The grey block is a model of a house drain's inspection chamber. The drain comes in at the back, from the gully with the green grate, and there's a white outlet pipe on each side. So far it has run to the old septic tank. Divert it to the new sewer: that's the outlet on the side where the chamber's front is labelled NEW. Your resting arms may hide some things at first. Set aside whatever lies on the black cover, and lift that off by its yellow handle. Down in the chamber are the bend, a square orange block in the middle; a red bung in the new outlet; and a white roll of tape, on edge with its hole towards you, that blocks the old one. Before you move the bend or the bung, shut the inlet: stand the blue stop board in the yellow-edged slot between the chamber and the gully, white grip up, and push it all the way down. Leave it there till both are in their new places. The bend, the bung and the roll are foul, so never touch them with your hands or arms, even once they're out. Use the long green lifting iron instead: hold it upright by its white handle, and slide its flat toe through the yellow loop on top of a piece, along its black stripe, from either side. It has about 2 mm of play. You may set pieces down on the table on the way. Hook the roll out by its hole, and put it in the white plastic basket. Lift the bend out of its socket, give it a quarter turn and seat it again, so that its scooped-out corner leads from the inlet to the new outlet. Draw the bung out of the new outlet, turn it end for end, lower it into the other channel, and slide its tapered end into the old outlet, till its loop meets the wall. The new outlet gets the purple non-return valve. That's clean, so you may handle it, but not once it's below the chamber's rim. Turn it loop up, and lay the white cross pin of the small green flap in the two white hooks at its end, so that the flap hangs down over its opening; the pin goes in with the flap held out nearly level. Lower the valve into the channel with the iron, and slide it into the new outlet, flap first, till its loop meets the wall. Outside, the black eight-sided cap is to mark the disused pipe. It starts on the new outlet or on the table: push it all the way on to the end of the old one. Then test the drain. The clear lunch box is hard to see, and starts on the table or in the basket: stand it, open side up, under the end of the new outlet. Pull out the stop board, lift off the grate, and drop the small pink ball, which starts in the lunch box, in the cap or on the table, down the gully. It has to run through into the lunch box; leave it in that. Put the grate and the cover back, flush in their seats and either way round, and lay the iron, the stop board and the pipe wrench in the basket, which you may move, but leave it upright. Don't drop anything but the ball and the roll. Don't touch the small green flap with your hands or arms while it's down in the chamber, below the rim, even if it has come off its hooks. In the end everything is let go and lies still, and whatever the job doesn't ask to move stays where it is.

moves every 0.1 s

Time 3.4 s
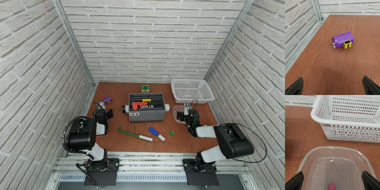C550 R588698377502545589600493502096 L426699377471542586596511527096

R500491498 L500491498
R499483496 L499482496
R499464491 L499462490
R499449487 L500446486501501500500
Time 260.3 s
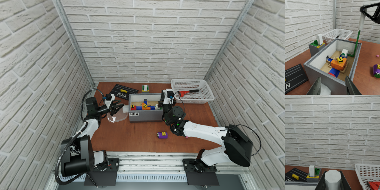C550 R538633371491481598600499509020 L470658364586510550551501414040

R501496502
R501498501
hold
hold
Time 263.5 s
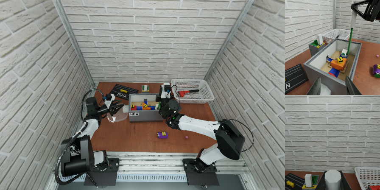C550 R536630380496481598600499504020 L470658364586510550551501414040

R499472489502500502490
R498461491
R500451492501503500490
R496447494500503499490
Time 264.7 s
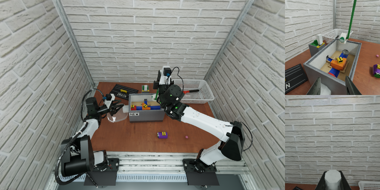C550 R529601379495477597600501505020 L470658364586510550551501414040

R502499498
R502497497
R502496497
R502496497
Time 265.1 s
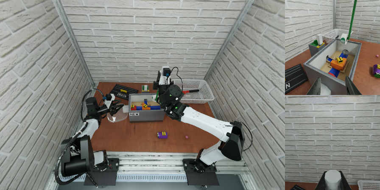C550 R529601378495478597600500505020 L470658364586510550551501414040

R503496498
R503497499
R502497499
R502497499
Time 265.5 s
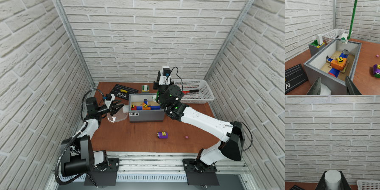C550 R529601378496478597600499504020 L470658364586510550551501414040

R501497499
R501497499
R501497499
R501498499
R501499499
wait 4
R507495507501503500490
R513491514501506500490
R521485524501509500490
R525484534500512499490
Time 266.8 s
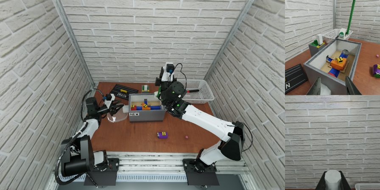C550 R535594381502474597600503499020 L470658364586510550551501414040

R522493538497513497490
R517503538495512495490
R516511537494511494490
R519512537494511495490
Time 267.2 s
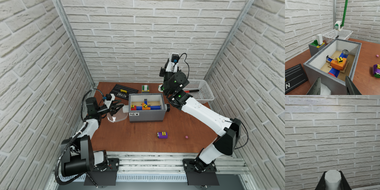C550 R543589390514474596599504486020 L470658364586510550551501414040

R522512537495511495490
R524511537496512496490
R524513535496511496490
R524515534496511497490
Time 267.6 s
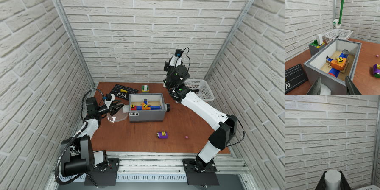C550 R552588399526474593597503474020 L470658364586510550551501414040

R526515532497511498490
R529512531499511499490
R530513530499511500490
R531513529500511500490
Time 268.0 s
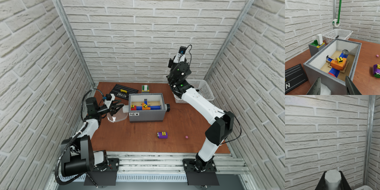C550 R562589407536475590593502463020 L470658364586510550551501414040

R531514527500511500490
R530516526500510500490
R532518527499511500490
R534519527499511499490
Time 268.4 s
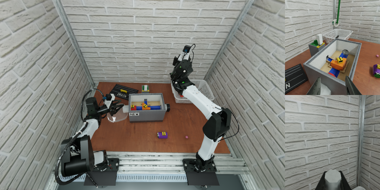C550 R573592413546474585588503453020 L470658364586510550551501414040

R534520526499511499490
R533521523499510499490
R534521522499510500490
R535520521499510500490
